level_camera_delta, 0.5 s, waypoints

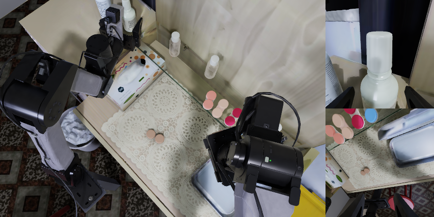R 120 578 90, -10 97 21, 32 24 -92, 45. L -109 648 516, 35 2 94, 94 0 -35, 76. Camera 798, -1 95 32, 100 1 0

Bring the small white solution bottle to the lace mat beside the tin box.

R500500500500500500501 L500500500500500500455
